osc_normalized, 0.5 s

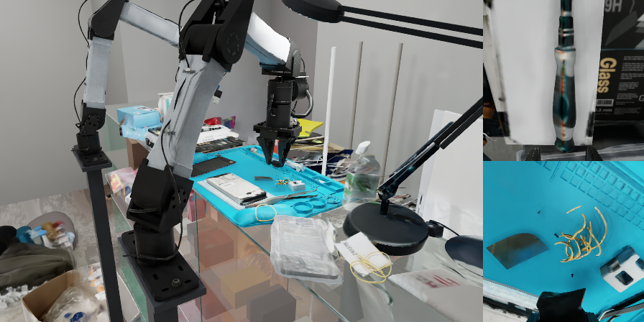R 358 -147 64, -6 -4 -100, 51 -86 0, 31. L 324 290 88, -1 1 -100, 3 -100 -1, 33. Camera -141 -825 371, 48 81 -34, 86 -51 0

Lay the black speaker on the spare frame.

[-0.377, 0.143, -0.012, -0.012, -0.002, 0.004, 0.39, 0.000, 0.000, 0.000, 0.000, 0.000, 0.000, 0.28]
